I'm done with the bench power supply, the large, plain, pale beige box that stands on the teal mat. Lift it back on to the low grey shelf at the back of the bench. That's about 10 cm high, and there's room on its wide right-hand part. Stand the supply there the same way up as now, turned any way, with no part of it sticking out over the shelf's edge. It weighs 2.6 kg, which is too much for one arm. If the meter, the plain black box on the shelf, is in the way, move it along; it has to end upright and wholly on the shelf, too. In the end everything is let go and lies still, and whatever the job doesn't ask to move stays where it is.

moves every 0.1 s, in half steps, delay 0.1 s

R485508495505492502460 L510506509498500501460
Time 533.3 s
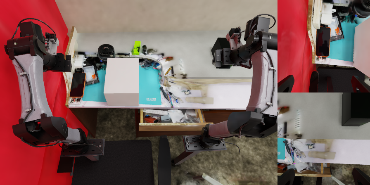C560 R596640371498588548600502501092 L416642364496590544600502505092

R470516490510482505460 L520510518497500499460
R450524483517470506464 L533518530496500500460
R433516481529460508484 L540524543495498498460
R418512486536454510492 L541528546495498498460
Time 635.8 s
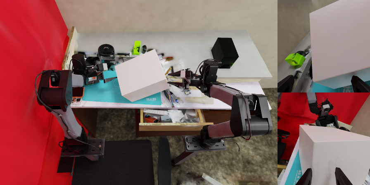C560 R538667367402510516511461591038 L472675390597509524517551415092

R502504495 L499568509487504499500
R502504495 L498572507483504500500
R500500494500498500500 L501572502483504500500
R497496493504498499500 L501568497480504499500
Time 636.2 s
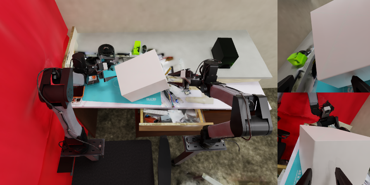C560 R539667367402510516511461591038 L472677393597508524516553417092

R493490492508496499500 L503574492478504500500
R488486492510496498500 L506578489478504500500
R482484492514494497500 L514588486477502502500
R478482493516494496500 L520594484478502504500
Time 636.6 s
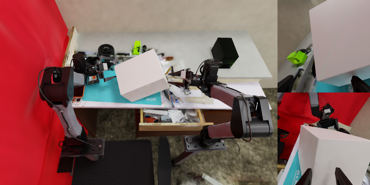C560 R538665366402510516511457590038 L472679393597508525517553417092

R473480497518494495500 L524600480478502504500
R474480504518494495500 L529602476476504505500
R479480506516496496500 L532598471475504503500
R481482507514496497500 L535594467475506503500
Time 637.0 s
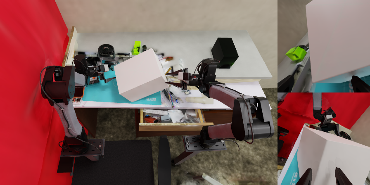C560 R535664366402511514507450586038 L472683395596510528518553417092

R481486507510498498500 L538588464475508503500
R479488508510496498500 L541584463475510503500
R483488506508498499500 L539578462477512500500
R483486511511498500500 L541582461477512500500
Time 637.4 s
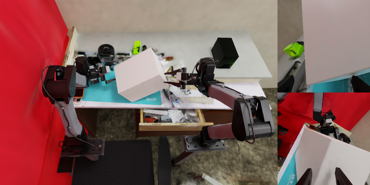C560 R533663365402511513505448585038 L472686395595512529519553418092

R481486512513498499500 L543582460475512501500
R483486511513498499500 L538578460475512501500
R485488512511498500500 L536574460475510501500
R490490512508498499500 L534572459477510500500
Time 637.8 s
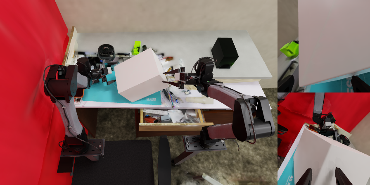C560 R531662366402512513505445583038 L474688395595512529518553417092

R490490512506498500500 L532572460477512500500
R492492512 L532568460477512500500
R493498509 L530568461476512499500
R493500509 L530566461476512499500
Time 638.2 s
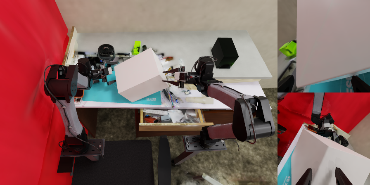C560 R531661366402511513505443582038 L474688395595513529518554418092

R493500509 L530566461476512499500
R493500509 L530566461474512499500
R493498509 L530566461474512499500
R492498507 L530566461474512499500
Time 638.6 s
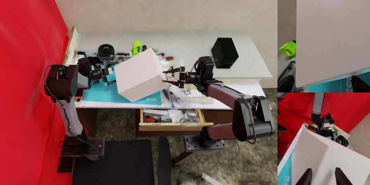C560 R531661366402511513505443582038 L474689395595512529518554418092

R494498507 L530566461474512499500
R493498505 L528566461474512499500
R495498504 L524558463477510500500
R495498504 L512540474482506498500
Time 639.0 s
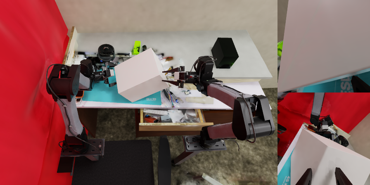C560 R531661367402511513504443582038 L478693392596514525515550415092

R495498504 L502526482487504499500
R495498504 L502526482487504499500
R495498504 L502526482487504499500
R496498506 L502526482487504499500
R498500505 L502526482487504499500
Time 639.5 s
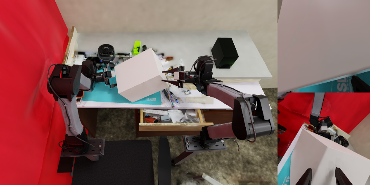C560 R530661367401511513504443582038 L478693392596514525515550415092

R500498504 L502526482487504499500
R500498504 L501524485487504499500
R500498504 L496518489489502498500
R500498504 L495514491491502499500
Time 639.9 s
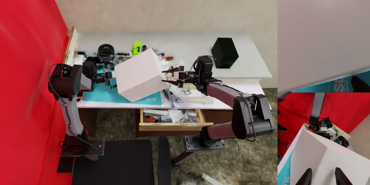C560 R530661367401511512504443582038 L479695391596515524514548413092

R500498504 L495514491491502499500
R500498504 L495514491491502499500
R500498504 L495514491491502499500
R500498504 L495514491491502499500
L495514491491502499500
L495512491493500498500
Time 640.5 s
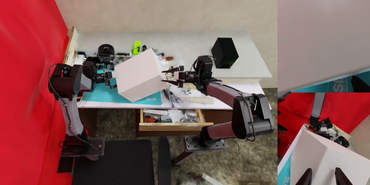C560 R530661367401511512503443582038 L479695391596515523514547413092

L495510493494500500500
L494508496
L495506498
L495504498
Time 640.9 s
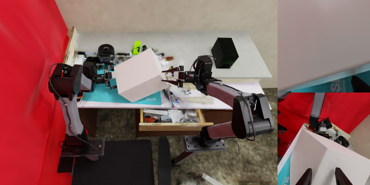C560 R530661367401511512504443582038 L479696390596515522514545412092

L496504500
L496504500
L496504500
L496504500
L496504500
L496504500
L496504500
L496504500
L496504500
L496502501
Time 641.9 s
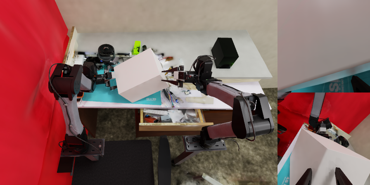C560 R530661367401511512504443582038 L479696389596515522513544411092

L496500501
L496500501
R506508504496502501500 L500490500503498497500
R510516509489504504500 L501482497504498494500
R511520511485504506500 L507476495506502493500
R513526512481506505500 L514472497510504494500
R518526508478506504500 L519468499516506496500
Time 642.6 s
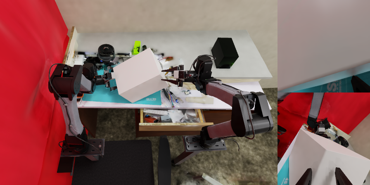C560 R530661368401509511504445583038 L479697389596514523515542410092

R521528509477506502500 L526464501518508495500
R523530509477506500500 L529462502520508497500
R524530506475506501500 L534460504522510496500
R524528506475506501500 L536460504525510497500
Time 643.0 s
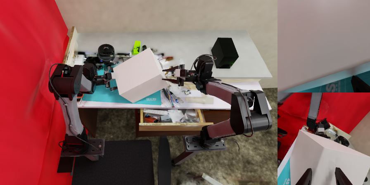C560 R532661369401508511506449586038 L479697388597514522514542410092

R523528504475506501500 L538458505525510497500
R520524501478506500500 L539456507526510496500
R517520500484506498500 L541456508529510497500
R516520496487506499500 L542454510531512497500
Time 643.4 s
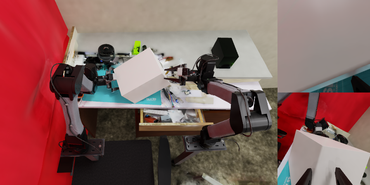C560 R534661370401508513507451587038 L482697386597514519511542410092

R515518494489508498500 L544452509533512496500
R514514492490508497500 L545450511535512495500
R514514491492508497500 L545448513537512496500
R515514490494506496500 L545446513537512496500
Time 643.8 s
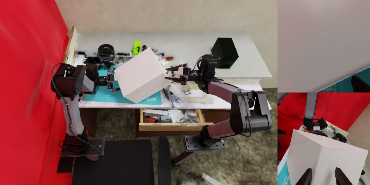C560 R535661371401508515509451586038 L484697386598514517509544411092

R515514488494506496500 L546442514539512496500
R515514488494506496500 L546442514541512495500
R512514487495506498500 L545440517541512495500
R511514485495504498500 L545438521544512496500
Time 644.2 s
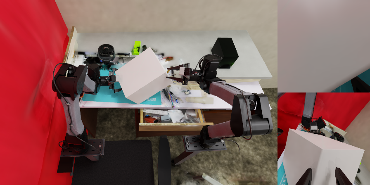C560 R537660371402508518511448585038 L486697385598513514507546411092

R511514483495504498500 L545438523545510496500
R513514482495504498500 L544436526548508497500
R513516482495504498500 L546434530550508496500
R513518482495502498500 L546432530552506495500
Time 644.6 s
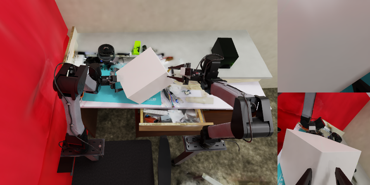C560 R537658371402508520512444582038 L487697385598513513505548413092

R512520480493502498500 L546430530554506496500
R510522481492502497500 L545430523552508495500
R510522481490502497500 L546428521552510495500
R508524482489502498500 L542428516549512494500
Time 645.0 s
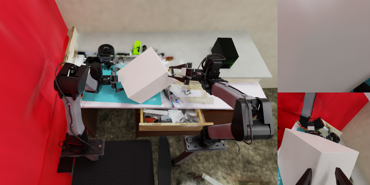C560 R538658370403508521512441580038 L489697386598514513504551414092

R508526482487500499500 L542428514548512492500
R505526481485500499500 L535432512545512494500
R505528479483498500500 L531434514542510492500
R503528473482496503500 L525438514538508494500
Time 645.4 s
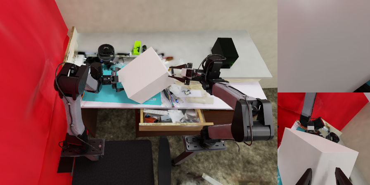C560 R539658370403509521512440579038 L489697386598514513504552415092

R501528470480494503500 L518444514535506495500
R501528470482494503500 L501460513523500498500
R502526471482494503500 L486474509513496499500
R500524472484494502500 L486476509510496498500
R500524472484494502500 L480468503502496499500
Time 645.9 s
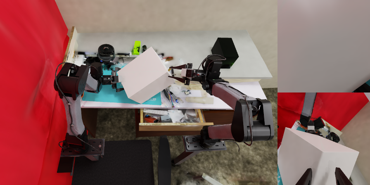C560 R539658370403509521512441579038 L489697386598514513504552415092

R502524471484494502500 L475460497494494500500
R503524473484494502500 L472452494489492500500
R500524472484494502500 L472448494491492499500
R500524472482494503500 L475450497491494499500
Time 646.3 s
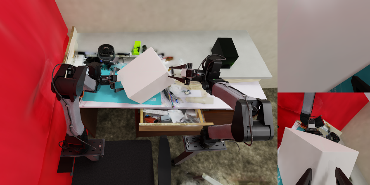C560 R539658370403509521512441579038 L486694384598516514505546411092

R502524471482494503500 L481460501495496498500
R502524471484494502500 L484462502495496498500
R500524472482494503500 L484462502495494498500
R500524472484494502500 L482458503493494498500
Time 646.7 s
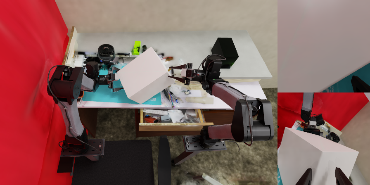C560 R539658370403509521512441579038 L485693383598516514506541409092

R502524471484494502500 L482456503495494498500
R503524473482494503500 L482458503495494498500
R503524473482494503500 L485462506499494498500
R500524472482494503500 L488466507501494497500
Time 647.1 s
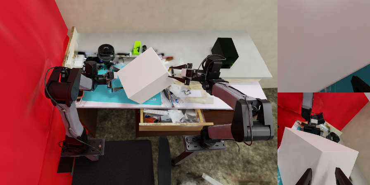C560 R539658370403509521512441579038 L483691382598517514507536407092

R500524472484494502500 L490468508504494499500
R502524471484494502500 L491470510506494498500
R502524471484494502500 L491468510506496500500
R501524474482494503500 L491468510508496499500
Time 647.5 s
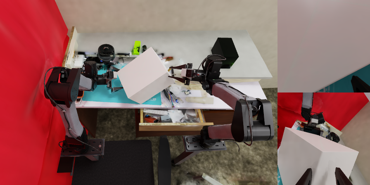C560 R539658370403509521512441579038 L483691382598517514507534406092

R502524471482494503500 L491468510508496499500
R502524471482494503500 L492468512508496499500
R503524473482494503500 L492468512510496498500
R501524474484494502500 L492468512510496498500
R500524472484494502500 L492468512510496498500
R502524471484494502500 L492468512510496498500
R502524471482494503500 L492468512510496498500
R500524472482494503500 L492470512508496499500
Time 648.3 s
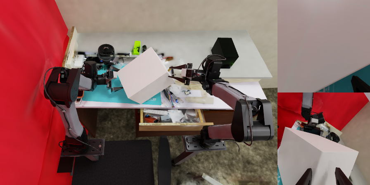C560 R539658370403509521512441579038 L483690382598517514508534406092

R500524472484494502500 L493478509508496499500
R503524473484494502500 L497488508
R503524473484494502500 L500494506
R502524471482494503500 L500494506
